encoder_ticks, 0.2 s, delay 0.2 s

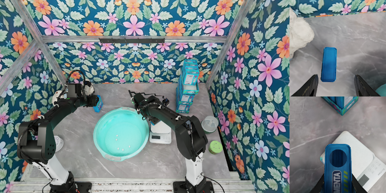R joints 37 111 91 -63 31 89, 366 -140 128, 38 -36 -85, -78 -61 -9, 33. L joints -1 102 72 -16 13 4, 482 258 146, 67 -24 -70, -22 -97 11, 60. Camera -112 -61 905, 63 -1 -78, -1 -100 0
2470,3306,3085,1327,2401,3057,33,2039,3205,2870,1862,2197,2090,60

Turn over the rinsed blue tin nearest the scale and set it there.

2474,3343,3089,1273,2441,3112,23,2034,3248,2889,1888,2152,2138,60
